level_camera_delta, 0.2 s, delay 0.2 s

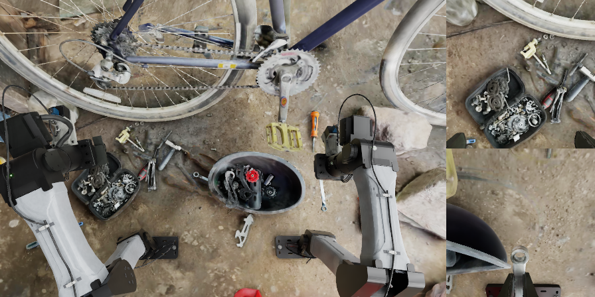R 296 741 170, -5 100 8, 100 6 -4, 9. L -349 629 196, -12 89 44, 98 2 21, 92. Camera 910, 1 95 31, 100 -1 0

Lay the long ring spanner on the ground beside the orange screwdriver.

R539527533501504496491 L533533505491519503485
